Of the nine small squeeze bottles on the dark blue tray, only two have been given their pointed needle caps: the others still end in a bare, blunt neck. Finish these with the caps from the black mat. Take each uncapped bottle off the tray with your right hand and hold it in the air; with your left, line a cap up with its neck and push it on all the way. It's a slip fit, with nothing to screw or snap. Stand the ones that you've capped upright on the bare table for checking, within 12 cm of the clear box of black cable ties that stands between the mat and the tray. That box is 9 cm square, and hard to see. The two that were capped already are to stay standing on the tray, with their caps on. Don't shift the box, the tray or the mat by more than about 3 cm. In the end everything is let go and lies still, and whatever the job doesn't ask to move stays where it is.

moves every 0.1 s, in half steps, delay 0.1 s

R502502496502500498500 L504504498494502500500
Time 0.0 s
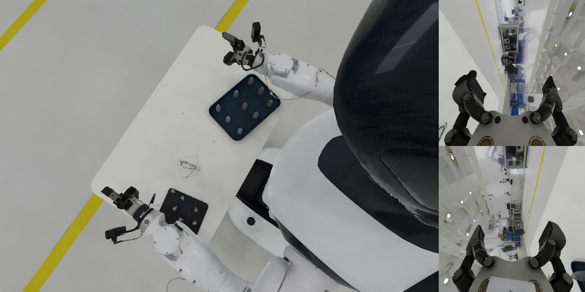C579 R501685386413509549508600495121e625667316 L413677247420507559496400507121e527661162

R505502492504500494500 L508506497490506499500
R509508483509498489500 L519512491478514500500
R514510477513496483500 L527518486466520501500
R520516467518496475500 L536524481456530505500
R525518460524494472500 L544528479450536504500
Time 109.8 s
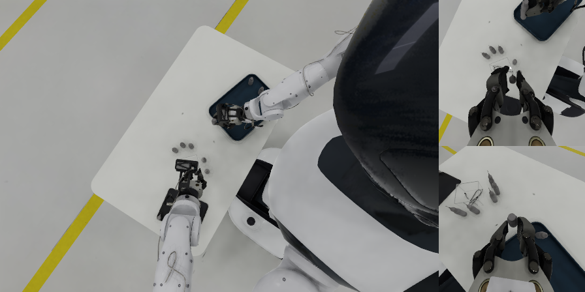C579 R493716313417554486483500599019e610648356 L481695268508565576599500489014e477611155

R463484453500478502490 L511490573553512492490e488556533
R469486464502482502490 L508492575553512490490
R478490476502486500490 L509500571549512490490
R485492485500492500490 L507504571545510491490
R492496493 L509512567535508493490
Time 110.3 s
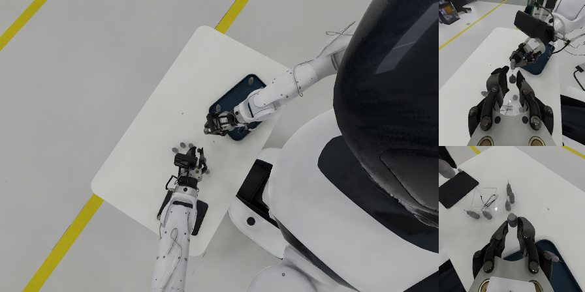C579 R487714304420553474469500595019e603650356 L484692288522519596597500477014e474626167

R496500498 L511516563527508492490
L510520551516504495490
L507526541506500498490
L504520526
L501512518
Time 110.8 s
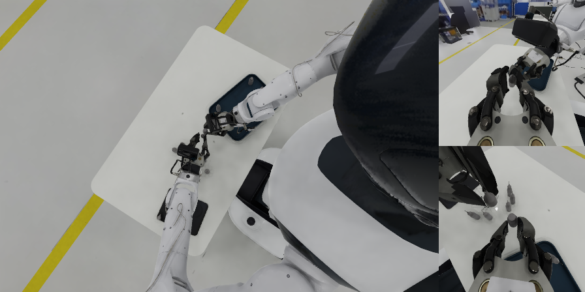C579 R487714304420553474469500595019e602650356 L486696299526509596597499474014e473635179

L497504508
hold
hold
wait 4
L500502504502500502490
L501502508
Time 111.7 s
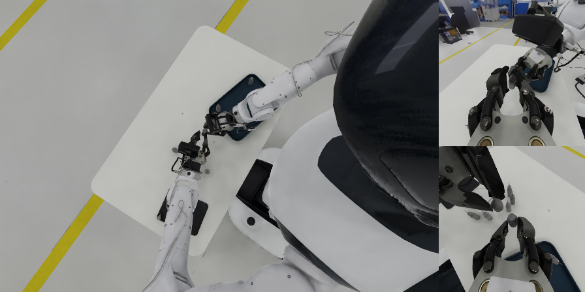C579 R487714304420553474469500595019e602650356 L486696300525508596597500475014e474637181

L507504517502502504490
L507504521504500504490
L507502519
L505502510
L503506508502502502490
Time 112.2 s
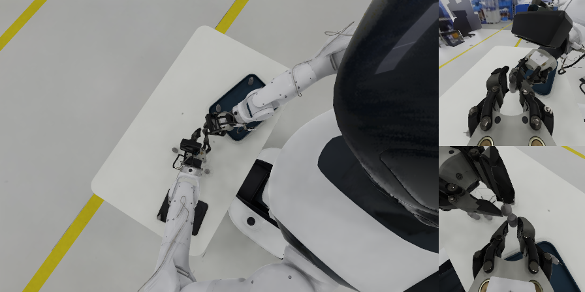C579 R487714304420553474469500595019e602650356 L487697303525507597597502475014e474639184

L503512508
L505510508
L504508504
L502508500
L502506500
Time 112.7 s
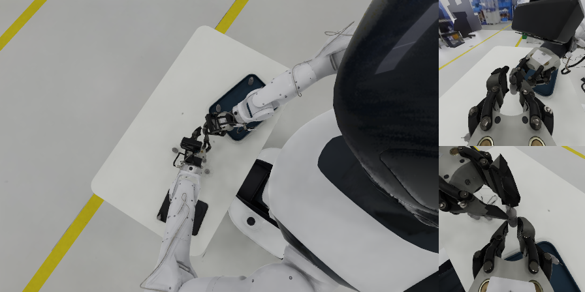C579 R487714304420553474469500595019e602650356 L487699305525506597597504475014e474640186

L504504500
L506500500
L504500498
L504500498
L504502500
L504500500
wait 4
L500502500
L502504500
L502506500
L500508500
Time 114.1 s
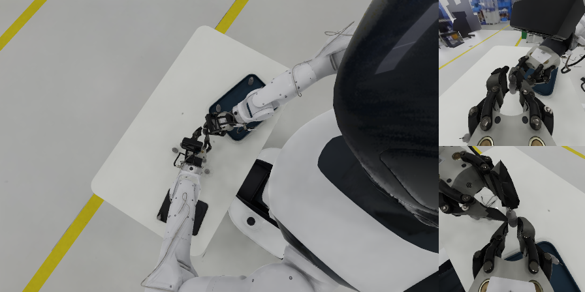C579 R487714304420553474469500595019e602650356 L488700305525507596597503474014e475641186

L498512500
L498514502
L498510500
L500506500
hold
